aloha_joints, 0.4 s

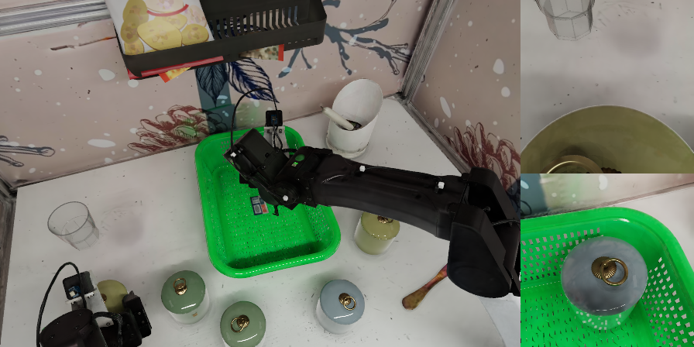R joints 39 131 113 -35 43 42, 514 -49 143, 75 -27 -60, -32 -95 2, 86. L joints 4 69 21 13 1 0, 331 327 95, 81 6 -59, 7 -100 0, 79. Camera 68 131 717, 58 -19 -79, -32 -95 0
[0.072, 1.204, 0.359, 0.230, 0.012, -0.006, 0.91, 0.680, 2.288, 1.965, -0.612, 0.751, 0.741, 0.99]

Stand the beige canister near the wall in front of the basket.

[0.068, 1.268, 0.323, 0.322, 0.008, -0.011, 0.73, 0.611, 2.418, 2.041, -0.505, 0.706, 0.669, 1.00]
